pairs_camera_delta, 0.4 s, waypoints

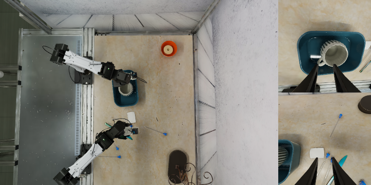R -54 221 1174, 60 -8 79, 10 99 2, 36. L -105 -73 1193, 25 16 96, 13 97 -20, 35. Camera 1311, 0 -6 -100

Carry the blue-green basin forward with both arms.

R: position x=-47 y=-120 z=+30 rotation rx=+2.6 ry=-14.0 rz=-1.2 grip=+1 | L: position x=-19 y=-82 z=+22 rotation rx=-1.2 ry=+5.6 rz=-0.3 grip=+1
